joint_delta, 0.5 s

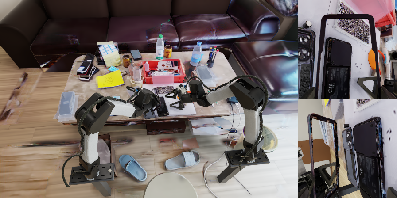R joints 32 118 59 29 -38 68, 367 -46 80, 25 89 -39, -6 -38 -92, 92. L joints -47 108 58 15 -7 -67, 359 48 92, 65 -51 -56, 10 -67 73, 74. Camera -296 152 901, 64 -7 -76, -10 -99 0

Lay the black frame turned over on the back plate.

R584516443804704679501 L551542385892643364459
